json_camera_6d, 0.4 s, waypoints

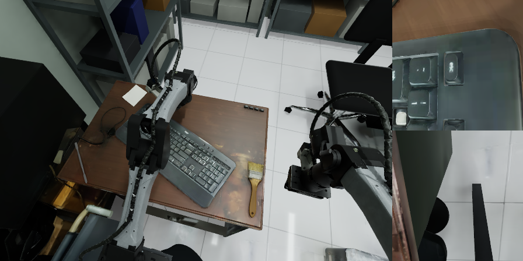R 293 171 597, -4 46 89, 97 24 -8, 43. L -161 -73 807, -65 24 71, 57 -46 68, 93. Camera 705, 0 -50 -87
{"right": {"position": [0.293, 0.171, 0.597], "rotation": [0.254, -0.852, 0.457, 0.966, 0.243, -0.084], "gripper": 0.043}, "left": {"position": [-0.161, -0.073, 0.807], "rotation": [-0.496, -0.853, -0.162, 0.570, -0.460, 0.680], "gripper": 0.093}}

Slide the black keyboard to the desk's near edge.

{"right": {"position": [0.327, 0.172, 0.570], "rotation": [0.213, -0.883, 0.418, 0.975, 0.219, -0.034], "gripper": 0.050}, "left": {"position": [-0.160, -0.072, 0.809], "rotation": [-0.496, -0.854, -0.159, 0.572, -0.459, 0.679], "gripper": 0.092}}
